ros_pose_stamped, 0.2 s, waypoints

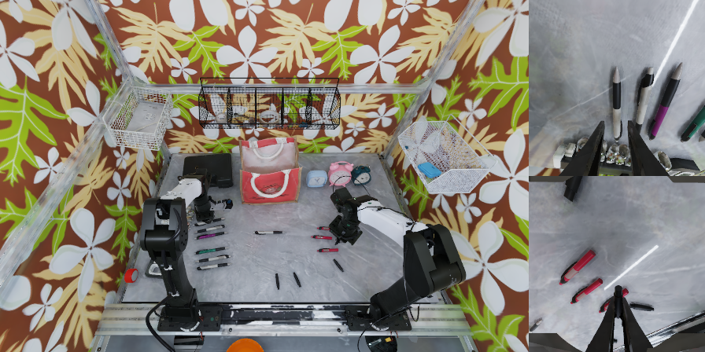R 257 -228 52, -1 -1 -100, -71 -71 1, 9. L 358 300 33, -1 1 -100, -97 -24 1, 27. Camera -105 63 901, 62 0 -78, 0 -100 0
right_pose: {position: {x: 0.2568, y: -0.2277, z: 0.0519}, orientation: {x: 0.924, y: -0.383, z: -0.001, w: 0.007}}
right_gripper: {position: 0.0089}
left_pose: {position: {x: 0.3583, y: 0.3000, z: 0.0334}, orientation: {x: 0.786, y: -0.618, z: -0.007, w: 0.001}}
left_gripper: {position: 0.0266}

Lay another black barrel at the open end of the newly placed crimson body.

right_pose: {position: {x: 0.3060, y: -0.2727, z: 0.0532}, orientation: {x: 0.809, y: -0.588, z: -0.004, w: 0.002}}
right_gripper: {position: 0.0021}
left_pose: {position: {x: 0.3583, y: 0.2999, z: 0.0334}, orientation: {x: 0.787, y: -0.617, z: -0.006, w: 0.001}}
left_gripper: {position: 0.0277}
